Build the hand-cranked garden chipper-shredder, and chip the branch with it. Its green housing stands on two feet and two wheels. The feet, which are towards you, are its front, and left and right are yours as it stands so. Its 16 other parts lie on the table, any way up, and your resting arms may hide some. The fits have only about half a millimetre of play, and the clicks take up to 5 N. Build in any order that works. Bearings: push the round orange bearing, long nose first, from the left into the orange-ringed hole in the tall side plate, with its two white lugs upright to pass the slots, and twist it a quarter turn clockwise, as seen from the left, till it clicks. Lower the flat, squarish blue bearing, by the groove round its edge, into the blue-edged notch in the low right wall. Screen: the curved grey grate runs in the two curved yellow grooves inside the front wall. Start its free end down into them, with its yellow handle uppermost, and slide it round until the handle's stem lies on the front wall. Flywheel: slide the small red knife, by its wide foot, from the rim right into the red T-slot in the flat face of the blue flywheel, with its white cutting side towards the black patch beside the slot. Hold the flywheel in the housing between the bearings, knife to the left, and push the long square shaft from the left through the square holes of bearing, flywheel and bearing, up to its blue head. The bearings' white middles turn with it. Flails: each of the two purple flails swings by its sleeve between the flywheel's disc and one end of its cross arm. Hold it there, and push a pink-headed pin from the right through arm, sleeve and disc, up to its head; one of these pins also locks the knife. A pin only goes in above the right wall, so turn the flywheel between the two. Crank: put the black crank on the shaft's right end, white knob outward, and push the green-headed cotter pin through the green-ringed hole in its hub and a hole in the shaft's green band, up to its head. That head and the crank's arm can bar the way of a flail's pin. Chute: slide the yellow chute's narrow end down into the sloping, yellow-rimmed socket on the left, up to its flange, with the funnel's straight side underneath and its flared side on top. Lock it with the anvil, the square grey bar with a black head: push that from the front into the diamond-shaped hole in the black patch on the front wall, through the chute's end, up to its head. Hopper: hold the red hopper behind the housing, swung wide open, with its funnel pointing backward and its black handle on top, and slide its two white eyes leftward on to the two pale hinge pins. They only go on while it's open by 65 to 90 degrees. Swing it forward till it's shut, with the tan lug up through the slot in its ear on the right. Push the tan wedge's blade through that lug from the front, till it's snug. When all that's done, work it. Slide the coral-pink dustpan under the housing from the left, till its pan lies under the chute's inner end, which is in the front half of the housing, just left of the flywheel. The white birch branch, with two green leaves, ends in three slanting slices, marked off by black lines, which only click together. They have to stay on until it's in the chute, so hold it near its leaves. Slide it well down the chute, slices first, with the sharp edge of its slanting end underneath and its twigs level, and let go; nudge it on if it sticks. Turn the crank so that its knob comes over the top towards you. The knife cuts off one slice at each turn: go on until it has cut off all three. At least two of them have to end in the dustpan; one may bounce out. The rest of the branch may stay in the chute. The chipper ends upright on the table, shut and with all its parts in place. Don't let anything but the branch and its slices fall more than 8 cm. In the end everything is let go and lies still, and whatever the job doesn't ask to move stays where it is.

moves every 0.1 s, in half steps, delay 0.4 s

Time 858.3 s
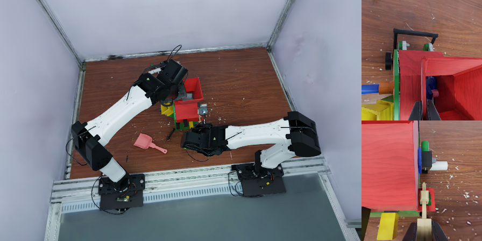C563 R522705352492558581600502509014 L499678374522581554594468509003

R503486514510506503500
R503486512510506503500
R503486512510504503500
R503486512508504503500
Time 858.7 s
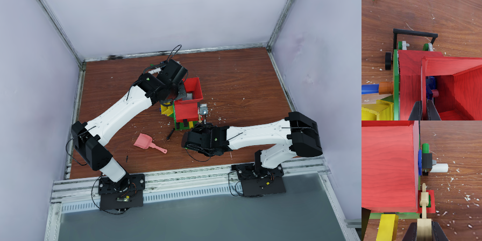C563 R522705353491556582600502509014 L499678375522581554594468509003

R503486512508504503500
R503486512508506503500
R505486512508506503500
R503486512508506503500
R503486512508506503500
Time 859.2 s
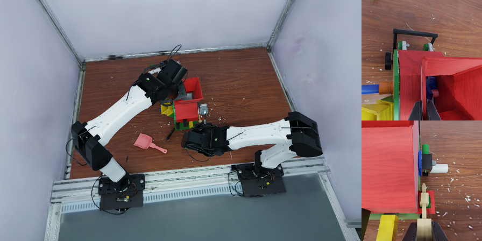C563 R522705353491556582600502509014 L499678375522581554594468509003

R503486512508506503500
R503486512508506503500
R503486512508506503500
R503486512508504503500
R501488506506504501500
R500492502506504501500
R500494498
R499496494504502498500
R497500490
R497502488
R497502488
R497502488
R497502488
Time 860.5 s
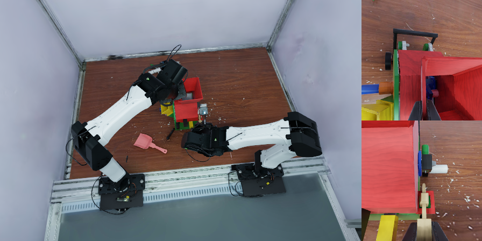C563 R522705353492555583600502509014 L499678375522581554594468509003

R497502488
R497502488
R499502488494498497500
R501502492494498497500
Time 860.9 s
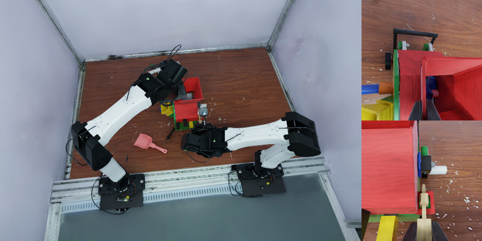C563 R522705353492553584600502508014 L499678375522581554594468509003

R501502492496496498500
R501502492496496498500
R501502492496496498500
R501502494
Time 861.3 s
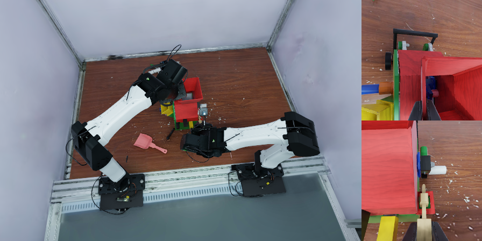C563 R522705353493553585600502507014 L499678375523581554594468509003

R500502496
hold
hold
hold
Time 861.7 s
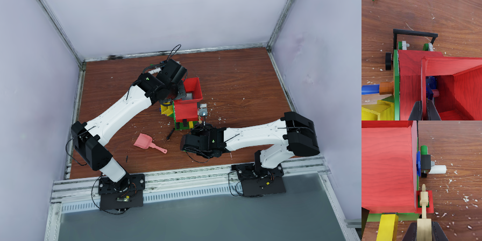C563 R522705352493553584600501507014 L499678375523581553594468509003

hold
hold
hold
hold
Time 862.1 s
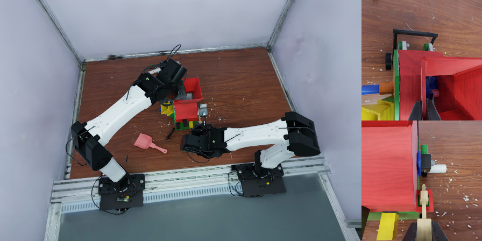C563 R522705352493554584600501508014 L499678375523581553594468509003

R502502504502498500504
R503500508506498501500
R503496510508500503500
R503492514510502503500
R503490516512504503500
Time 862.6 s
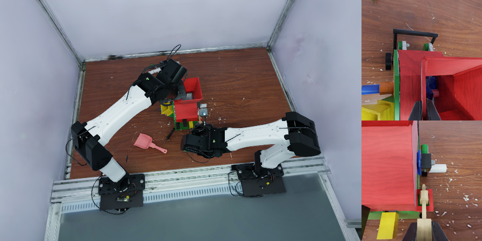C563 R522705352493554584600501508014 L499678375523581553594468509003

R502486518512506505500
R504482520514508505500
R504480522515510507500
R504480522515510507500
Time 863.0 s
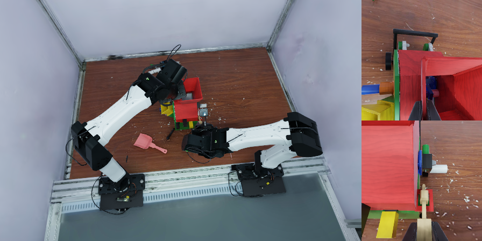C563 R522705352491553584599501510014 L499678375523581553594468509003

R504480522513510507500
R504480522513510507500
R504480522514510505500
R504480522513510507500
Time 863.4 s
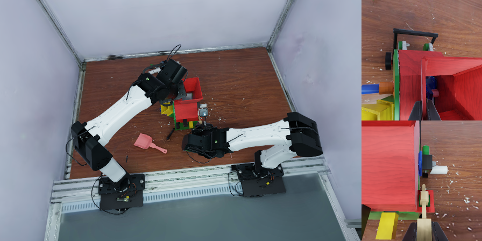C563 R522705352491553584599501510014 L499678375523581553594468509003

R504480522513510507500
R504480520514510505500
R504480518514508505500
R504480518514508505500
R505480516514508503500
R505480514514508503500
R505480514512508503500
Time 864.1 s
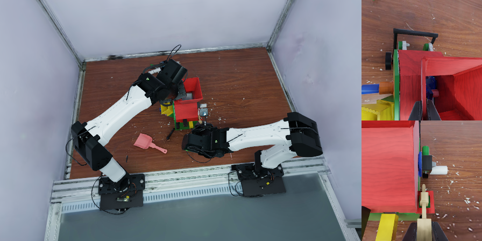C563 R522705353491553585599502510013 L499678375522581554594468509003

R505480514512508503500
R505480514512506503500
R505482514512506503500
R505482514512506503500
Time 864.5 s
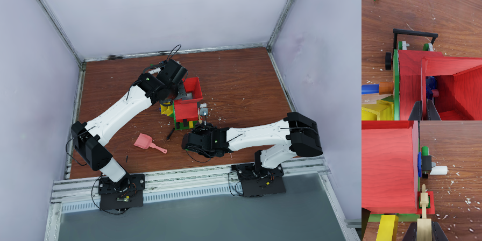C563 R522705353491552585600502510013 L498678375522581554594468510003

R505482512512506503500
R505482512512506501500
R505482511512506501500
R505482511512506501500
R505482511512506501500
R505482511512506501500
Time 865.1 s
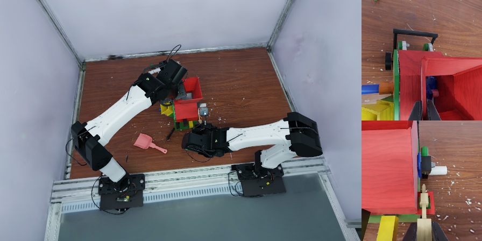C563 R522705354491552585600503509013 L498678375522581554594468511003

R505482511512506501500
R505482511512506501500
R505482512510506501500 L503502492498504500504
R503484514510506503500 L505504488496504500500
R503484516510506503500 L505506486496506500500
R502484518510506505500 L506508482494506499500
R502484518510506505500 L506508480492506501500
R503484516510506505500 L506510476492508501500
R503484514508506505500 L508510477490508501500
R503484512508508505500 L508510475490510501500
R503484512508508505500 L508510475490510501500
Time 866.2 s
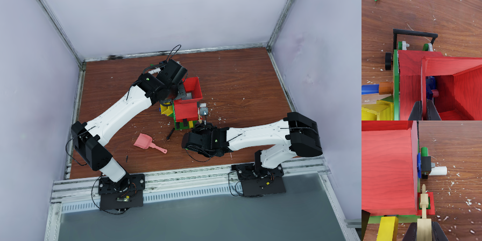C563 R521705354490552585600503509013 L498678375521581554594468511003

R503484512508508505500 L508510477492510501500
R503484512508508505500 L508510477490510501500
R503484512508508505500 L508510475490510501500
R503484512508508505500 L508510475490510501500
R503484512508508505500 L508510475490510501500
R503484512508508505500 L508510475490510501500
R503484512508508505500 L508510475490510501500
R503484512508508505500 L508510477490510501500
R503484512508508505500 L508510477490510501500
R503484512508508505500 L508510475490510501500
R503484512508508505500 L508510475490510501500
R503484512508508505500 L508510475490510501500
R501490508506504505490 L506508480492508501490
R500494504504502502490 L505508484494506501497
R498498500502500502490 L503506488494504499498
R498500498500500500490 L503504488496504500498
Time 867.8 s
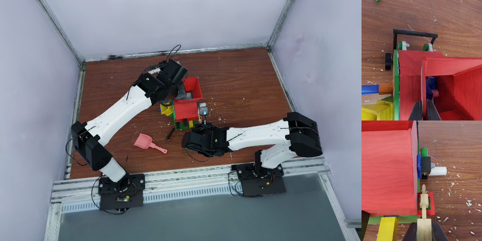C563 R521705354490552585600503510013 L498678375521581555594468511003

L501502494498502500498
L500500498500500500498
R498500500500500500516
R498500498500500500516
R498500498500500500513
R493516483490492497500
R492518481488492497500
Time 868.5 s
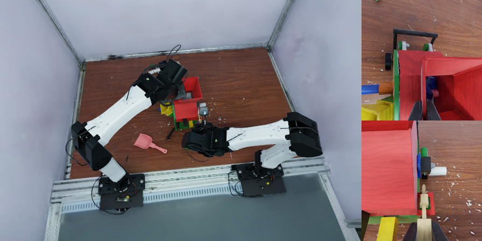C563 R521705355491551585600503509015 L498678375521581555594468511003

R493518483488492497500
R493516485488494497500 L500500498500500500520
R495516486490494497500 L500500498500500500520
R495514488490494497500 L498502502500500502515
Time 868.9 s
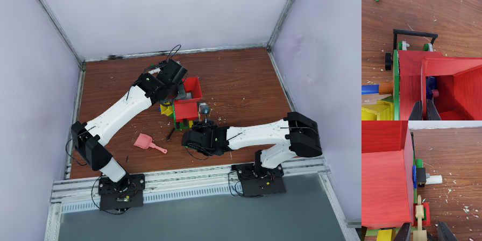C563 R522703357493547588600504506028 L498678375521581555594468511003

R497512492494496499500 L484516519499492506500
R498508496 L486524523497492508500
R500504498 L486524521497492508500
L488522517497494508500
L493516513499496506500
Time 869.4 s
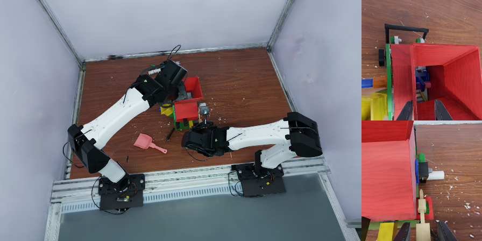C563 R522704355492550586600503508028 L500675372527580554593464507022

L493508507
L494502503
L496502502
hold
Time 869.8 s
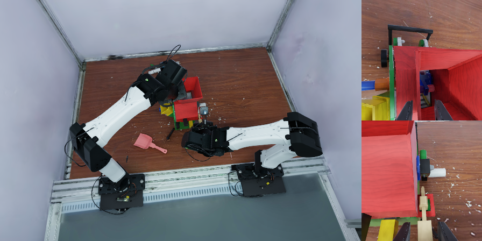C563 R521704355491551586600504509028 L499677373524581553593466510022

hold
hold
hold
hold
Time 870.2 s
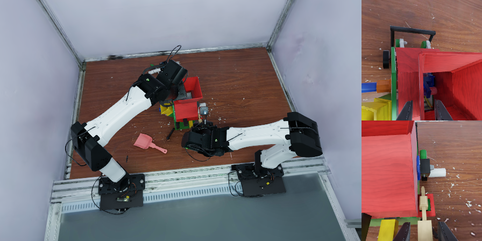C563 R521704355491551586600504509028 L499678374523581554594467510022

hold
hold
R500498496498500500500 L495486493500500502500
R501498492 L491476489
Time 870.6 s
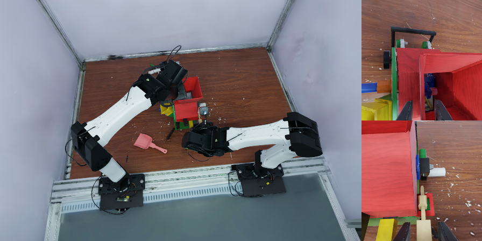C563 R522705355491551586600503509028 L499678374523581554594467511022

R501496488 L486458477498498502500
R501492488 L483442466498496500500
R501488488 L478438456488488497500
R501484488 L471444445480480494500
R501480486 L460462436470472493505
R501480486 L450486431460466494505
R503478488 L443520424452464494505
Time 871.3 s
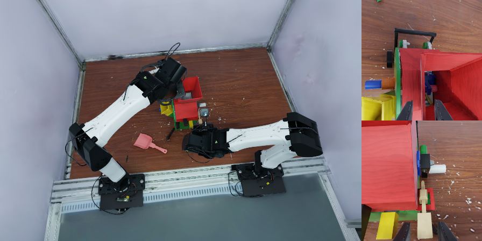C563 R522705352490552585600503509028 L497672372521582554594467512022

R503478488 L441536422451464491500
R505476488502500498500 L439554424453464490500
R505476486 L437558422457464488500
R507476491 L452544433465472489500
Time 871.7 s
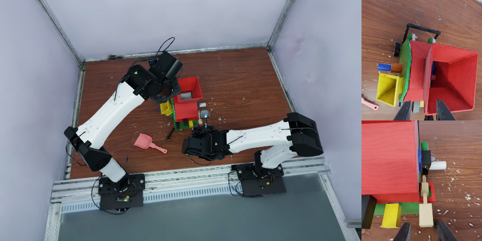C563 R522704350490553584599504510028 L491666365518586547590466529027

R507468489498492502500 L461546442469474487505
R509460487494486503500 L466554449471474487505
R512456483489480505500 L464562451471474489500
R517458493488478503500 L470562455473474488500
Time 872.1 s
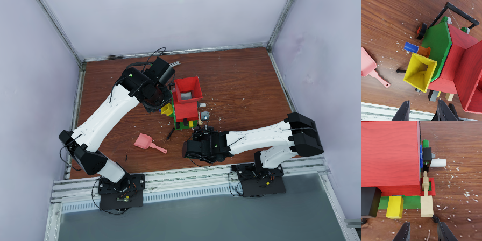C563 R522703347489553584599503511028 L483674357513593534583471548028

R522464504486478499500 L474562459475476486500
R523466514484478499500 L476566460475476484500
R524460528488478503500 L479568462475476484505
R523456536491478507500 L485568465475474484505
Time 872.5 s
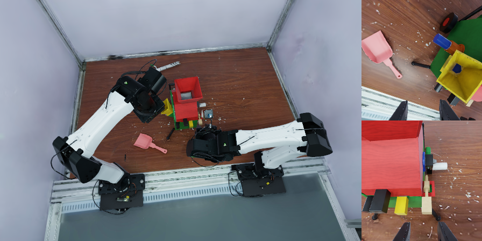C563 R522697345481554582598510516028 L475684351511597522575478562033

R520452540497476510500 L487568467475476486500
R509458529501474508500 L493572469475474486500
R498464518503474506500 L495572471473474486500
R491472509506474505500 L498568474475474486500
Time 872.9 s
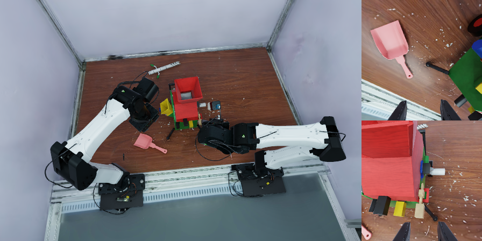C563 R527690349474557578596516521028 L469697345512599511566483573036

R488480505504480504500 L506540480483480486500
R488488501504484502500 L512536483483482488505
R486490499502488502500 L513536485481482488505
R490492501502492502500 L510542481479482490500
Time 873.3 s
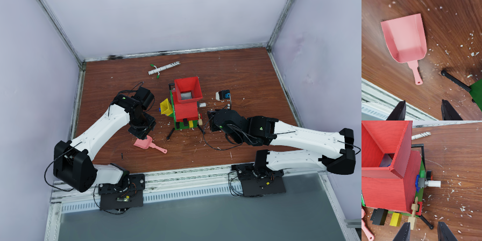C563 R532683354465555576594521528028 L465711341515599500555492583037

R492490501502494504500 L508538481479484492500
R492490503502494504500 L510524481483486492500
R494492501 L511518485485488493500
R496494502 L510516483486492495500
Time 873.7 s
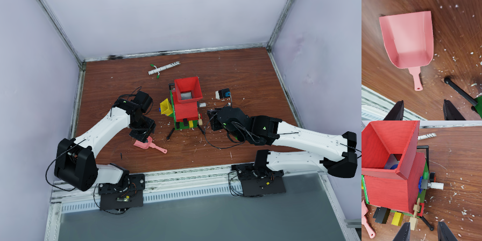C563 R531682354461555574592521533028 L466718340518598497548494587041

R496498500 L510518481486492497500
L510518481486494497500
L510518479486494497500
L510516479486494497500
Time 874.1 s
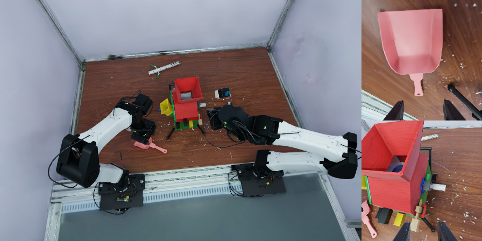C563 R531681355459554574591522535028 L466722340520598495545495589041

L508510479488496497500
L508504481488496497500
L506502478488498497500
L506502478488498497500
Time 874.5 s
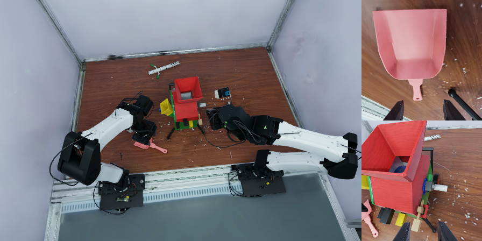C563 R530681355458553574591522536028 L467725340521598494543496590041

L506502476486498497500
L504502476486498499500
L504502478488498499500
L502500482490498499500
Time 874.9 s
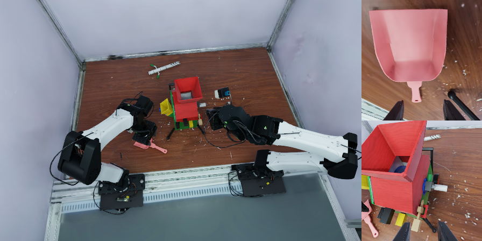C563 R530681355458553573591522536028 L467725340521598495543496590041

L499498488494498499500
L499500492
L498500496
hold
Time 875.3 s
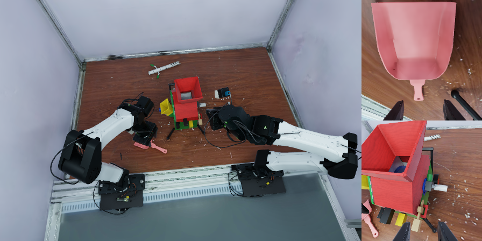C563 R530681355458553573591522536028 L468725338522597491542499591041

hold
hold
L502516500
L504528498
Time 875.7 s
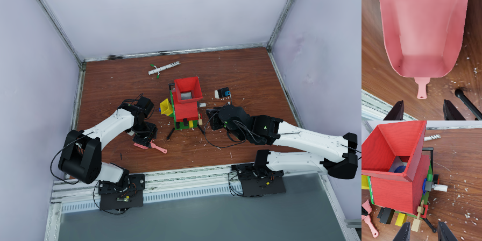C563 R530681355458553573591522536028 L468725337523597489541501591041

L506532501
L509530507
L511524513506500499500
L511522513506500499500
L511516513506500499500
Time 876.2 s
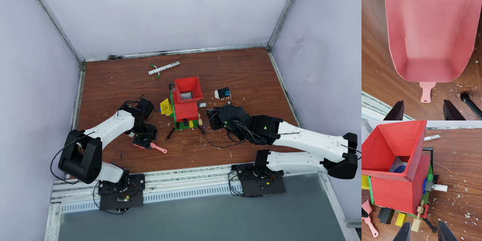C563 R530681355458553573591522536028 L467729335521597487542503591041

L509516513506500499500
L509516513506498499500
L507518511
L507518511
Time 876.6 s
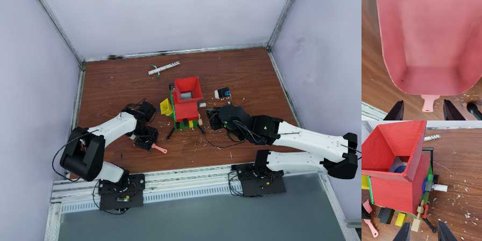C563 R530681355458553573591522536028 L468732335522597487542503591041

L507512511
L505508512
L505504512
L503502510
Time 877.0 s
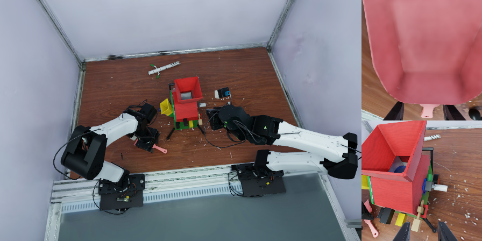C563 R530681355458553573591522536028 L469734335522597488541502591041

L501502508
L501502508
L501502506
L502502504
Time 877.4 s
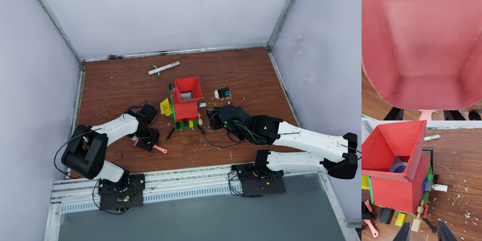C563 R530681355458553573591522536028 L469735335522597489541501591041

hold
hold
L498500500500502500460
L498500500500502500460
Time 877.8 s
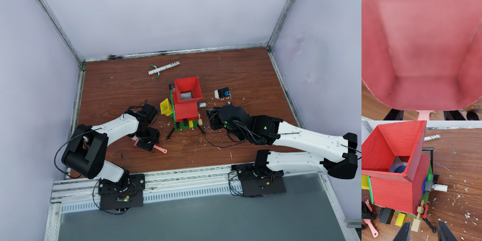C563 R530681355458553574591522536028 L470735336523597490541500591041

L498500500500502500480
L498500500500500500481
L498500500500500500481
hold
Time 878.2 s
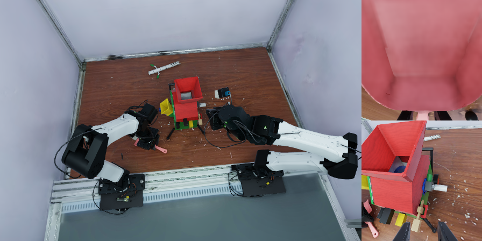C563 R530681355458553574591522535028 L470735336523597490541500591020

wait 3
L500478498
L500458498
L491426505500506500490
L484400517502508498490
L459398534502514498490
L432410538498518500490
L418436537496520502490
L421458533494524501490
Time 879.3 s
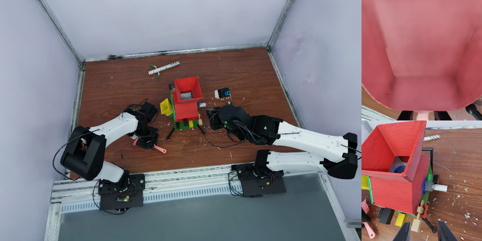C563 R530681355458553574591522535028 L470728337523597490543500590020

L429474528494524501490
L431484534496524502490
L430488542498524502490
L432490544500522502490
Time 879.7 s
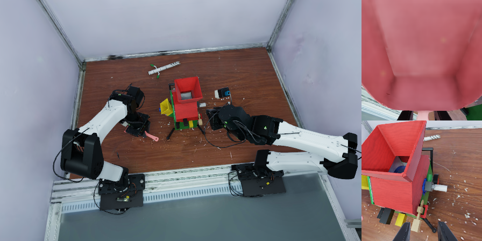C563 R530681355458553574591522535028 L460717345524597491545498589020

L432500546502522502490
L432510546502522500490
L434516546502520500490
L442532543502520500490
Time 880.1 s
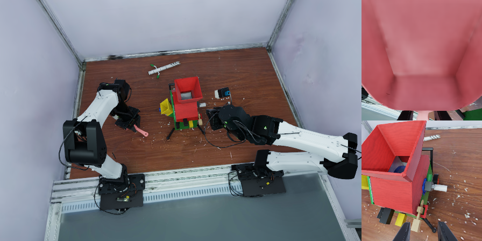C563 R530681355458553574591522535028 L448716353523596485553500585020

L452540538504520502490
L463540533504518502490
L473538530506514503490
L482534526508510503490
